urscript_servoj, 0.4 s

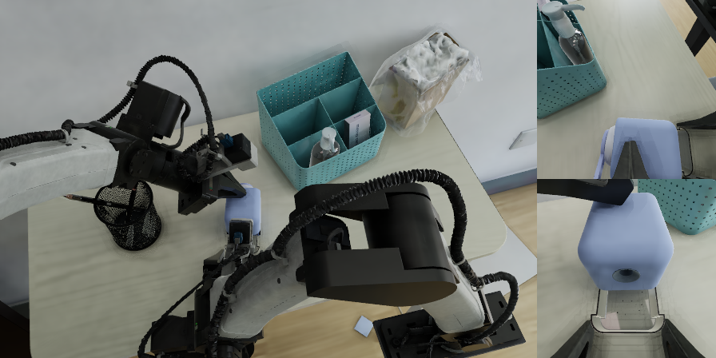R joints 82 121 61 -41 59 103, 186 -32 19, 83 -22 -51, -26 -97 -2, 59. L joints -39 109 67 -17 42 50, 265 -45 92, -12 -76 -64, -98 17 -2, 0. Camera -119 1 739, 52 -13 -85, -23 -97 1
servoj([1.4258, 2.1045, 1.0686, -0.7117, 1.0216, 1.7972]) # right
rq_move(95) # right
servoj([-0.6731, 1.8948, 1.1615, -0.3015, 0.7328, 0.8704]) # left
rq_move(255) # left

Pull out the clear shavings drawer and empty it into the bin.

servoj([1.4292, 2.1025, 1.0638, -0.7013, 1.0310, 1.7899]) # right
rq_move(69) # right
servoj([-0.6771, 1.9099, 1.1594, -0.3186, 0.7009, 0.8618]) # left
